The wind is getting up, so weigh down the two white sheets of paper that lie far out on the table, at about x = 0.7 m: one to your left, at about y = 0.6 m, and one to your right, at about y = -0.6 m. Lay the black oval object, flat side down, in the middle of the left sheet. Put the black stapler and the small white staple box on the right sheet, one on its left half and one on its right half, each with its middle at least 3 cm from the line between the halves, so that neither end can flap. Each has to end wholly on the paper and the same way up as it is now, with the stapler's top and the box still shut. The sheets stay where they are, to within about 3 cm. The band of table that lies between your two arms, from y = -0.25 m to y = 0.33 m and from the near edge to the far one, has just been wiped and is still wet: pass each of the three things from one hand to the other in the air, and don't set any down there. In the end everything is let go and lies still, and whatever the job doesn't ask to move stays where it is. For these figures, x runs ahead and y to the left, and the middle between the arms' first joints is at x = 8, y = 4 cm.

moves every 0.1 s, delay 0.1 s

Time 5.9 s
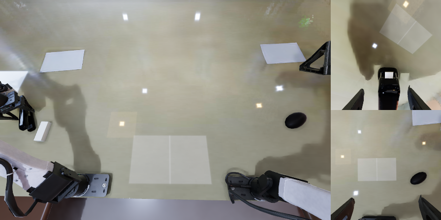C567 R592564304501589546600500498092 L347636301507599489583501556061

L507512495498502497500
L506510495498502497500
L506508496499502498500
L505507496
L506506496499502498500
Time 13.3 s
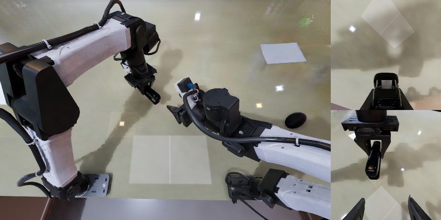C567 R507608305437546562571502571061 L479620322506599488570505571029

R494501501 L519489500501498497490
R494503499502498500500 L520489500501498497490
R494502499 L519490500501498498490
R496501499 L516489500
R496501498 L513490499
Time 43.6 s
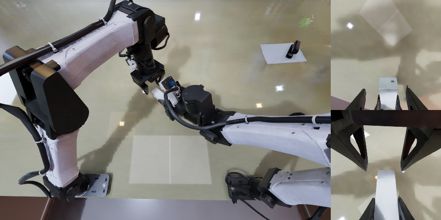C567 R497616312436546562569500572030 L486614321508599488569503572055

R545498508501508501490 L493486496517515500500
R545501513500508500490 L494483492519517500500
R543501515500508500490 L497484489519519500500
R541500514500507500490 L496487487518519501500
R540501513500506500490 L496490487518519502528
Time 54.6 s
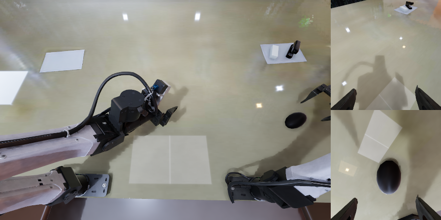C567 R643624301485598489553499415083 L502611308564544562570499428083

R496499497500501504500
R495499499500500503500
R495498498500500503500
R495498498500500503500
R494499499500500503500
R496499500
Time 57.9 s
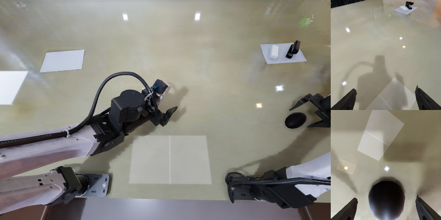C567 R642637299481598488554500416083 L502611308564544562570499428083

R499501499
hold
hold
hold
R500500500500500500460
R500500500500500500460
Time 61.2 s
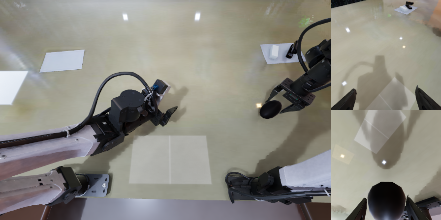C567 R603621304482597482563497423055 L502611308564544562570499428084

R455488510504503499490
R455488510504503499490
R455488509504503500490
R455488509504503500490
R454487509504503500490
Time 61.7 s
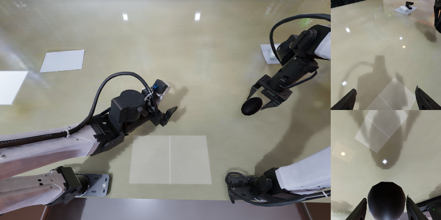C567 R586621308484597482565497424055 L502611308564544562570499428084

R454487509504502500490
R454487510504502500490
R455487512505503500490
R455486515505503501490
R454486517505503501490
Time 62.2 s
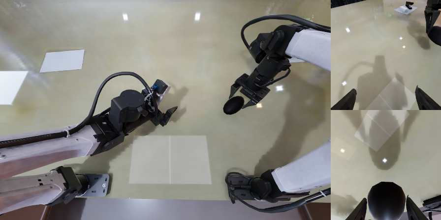C567 R568620309485597481567496426055 L502611308564544562570499428084

R453488517504502501490
R453492514502502501490
R453493513502502501490
R453492513502503501490
R453491513502502501490
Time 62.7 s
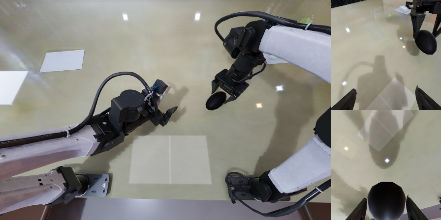C567 R551619313486598483568497427055 L502611308564544562570499428084

R452491513502502502490
R452492511
R452492510501502501490
R455492509
R466492507
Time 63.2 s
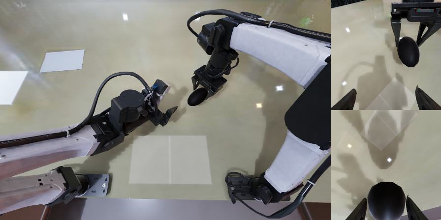C567 R533619318486598484570498428055 L502611308564544562570499428084

R472492506501502501490
R475491506
R474492506
R475493504
R479493502
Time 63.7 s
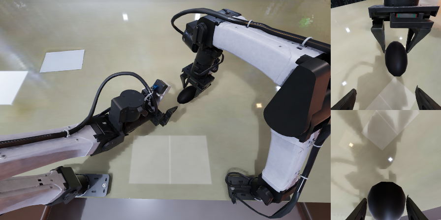C567 R524619320486598484569498428055 L502611308564544562570499428084

R482493502501501502490
R483492502
R483492502
R483492502
R483493501
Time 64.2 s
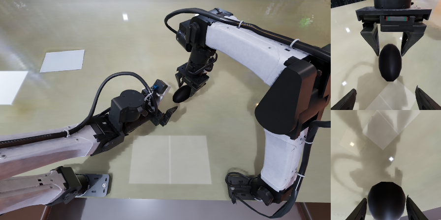C567 R520619321486598484569498428055 L502611308564544562570499428084

R486493501
R489493500
R491493500
R492493500
R492493500
R492493500
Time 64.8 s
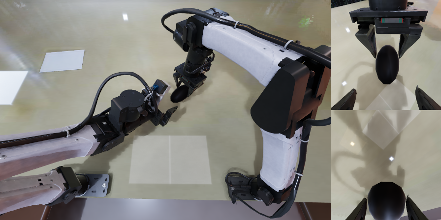C567 R518619321486598484569498428055 L502611308564544562570499428084

R493494500
R495496499
R498498499
R499500500
hold
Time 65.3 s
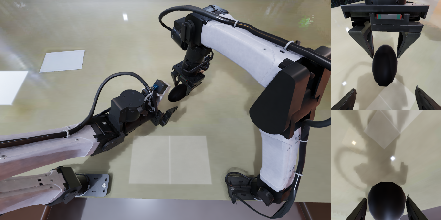C567 R516617321485598485569500427055 L502611308564544562570499428084

hold
L507504507
L513507514
L513508514
L514506515
L515502516
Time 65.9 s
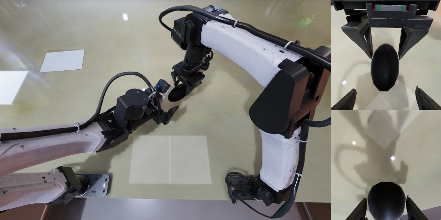C567 R516617321485598485569500427055 L504614310564545562570499429084

L516502517
L514504514
L512501511
L511501510
L511500510
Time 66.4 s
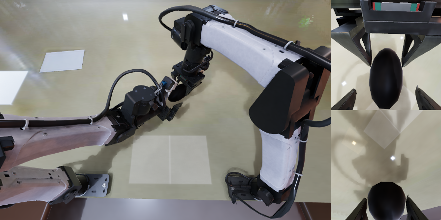C567 R516617321485598485569500427055 L507616314564545563571499429084

L511502510
L511502510
L511502510
L509500508
L507499506
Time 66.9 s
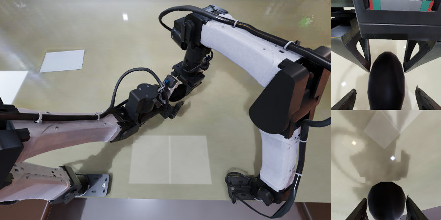C567 R516617321485598485569500427055 L509617316564545563571499429084

L506499505
L506499505
L506499505
L505499503
L503499502
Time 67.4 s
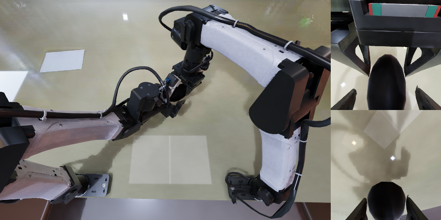C567 R516617321485598485569500427055 L511617317564544563570499429084

L502500501
hold
hold
hold
L500499500500500500460
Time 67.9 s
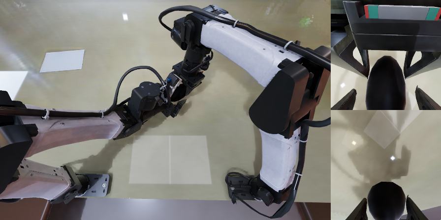C567 R516617321485598485569500427055 L511617317564544562570499429084

L500499500500500500460
L500499500500500500480
L500500500500500500487
L500500500500500500487
L500499500500500500488
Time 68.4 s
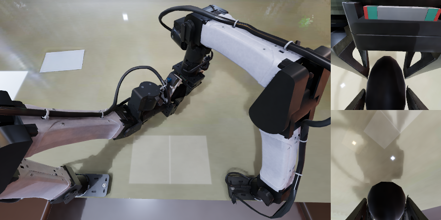C567 R516617321484598485569500427055 L511617318564544562570499429056

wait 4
R501500500500499500529
R501500500500499500529
R500500500500499500519
hold
hold
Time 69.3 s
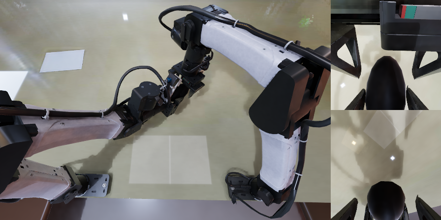C567 R516617321485598485569500427083 L511617318564544562570499428056

hold
R502498501 L495499495
R504495502 L489499490
R507489504 L478500482
R510485505 L467500475
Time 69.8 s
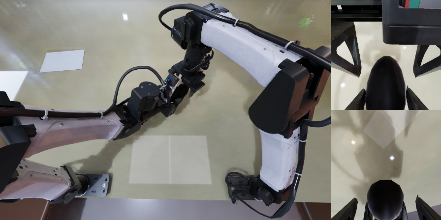C567 R516615321485598484570499428083 L510617316564545562570499428056

R513484502504501497500 L460500484500497500490
R516484500507501494500 L457500495501494499490
R520483494510501491500 L456502506501492499490
R524479488513502489500 L457505510500491500490
R524474485515502488500 L459505512499491500490
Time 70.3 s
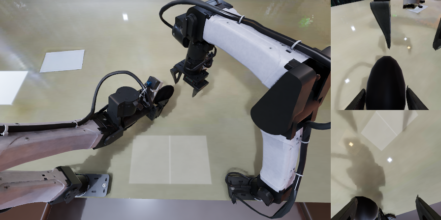C567 R519613319490598486571497429083 L494617315559544567575499434056

R522473484516502487500 L460504512500492500490
R520479487515502488508 L459504512500492500490
R519485491513503489508 L460505511500492500490
R516489496509504492500 L461504511500493500490
R513491499507504495500 L462504510500493500490
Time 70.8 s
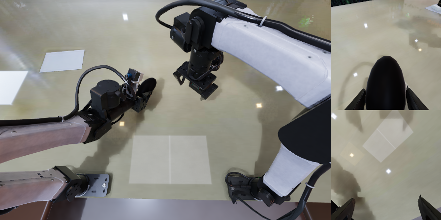C567 R524607313503600499571497430090 L478617324549544575584499446056

R510492500506503497500 L462504510500493500490
R509492499505502498500 L462504510500493500490
R508490500505502499500 L462504510500493500490
R507490499505502499500 L463505510500493500490
R506491500504502499500 L464506511500493500490
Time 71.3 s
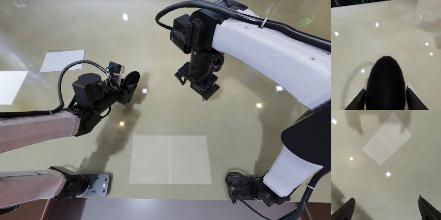C567 R526606313506600501570497429090 L461617332538544581591499458056

R504495500 L465507513499493500490
L465508514498492500490
R501502499 L466504517499492499490
L466502519500492499490
L465504519500493500490
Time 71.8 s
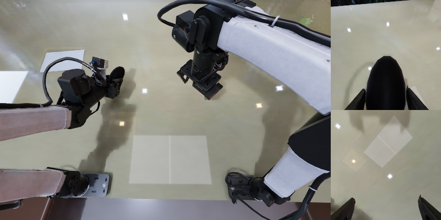C567 R527604313507600505569499428090 L444618339526544586596499471056

L465504518500493500490
L466503518500493500490
L466502519501492500490
L466503519500492500490
L465504518500492499490
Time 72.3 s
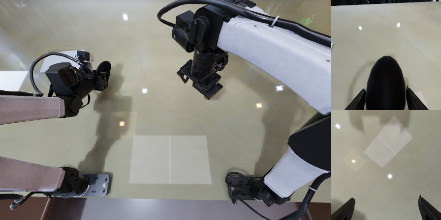C567 R527604313507600505569499428090 L428619347515544588599499484056

L464503519500492499490
L464504518500492499490
L465505518499492499490
L465506518499491499490
L464507518499491499490
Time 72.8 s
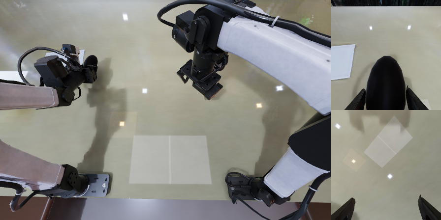C567 R527604313507600505569499428090 L412619356503543590600499497056

L463507518499490499490
L461507517498489499490
L461507517499489499490
L460507518499488499490
L459508518499488498490
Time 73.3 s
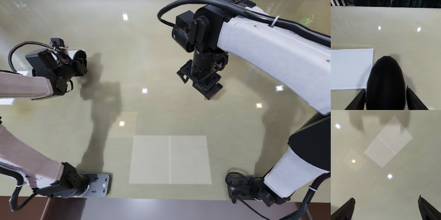C567 R527604313507600505569499428090 L397620365493543590600500508056

L459508517499488498490
L459507517499488498490
L460507517499487498490
L460508517499487498490
L459508517499487498490
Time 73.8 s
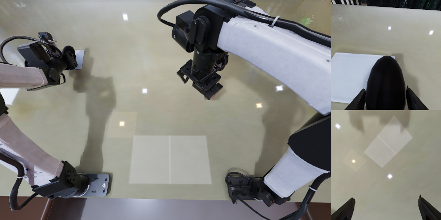C567 R527604313507600505569499428090 L381620373481544588598500521056

L458511516499487498490
L458513516500486498490
L464520513500487498490
L471525510499489498490
L479525505499491498490
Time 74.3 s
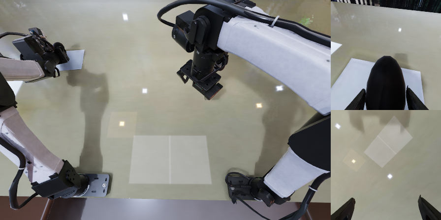C567 R527604313507600505569499428090 L366623381469543585594500534056

L485524502499493498490
L489522501499495498490
L491519501500496498490
L493516501501497499490
L494514500501497499490
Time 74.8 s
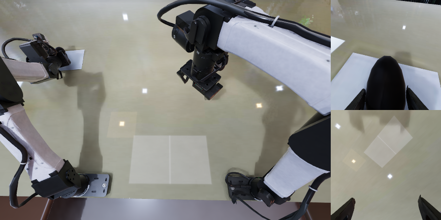C567 R527604313507600505569499428090 L362631382466545583593500538056

L495513500501497499490
L495514500501497499490
L495514500501497499490
L496514499500497498490
L496511498500497498490
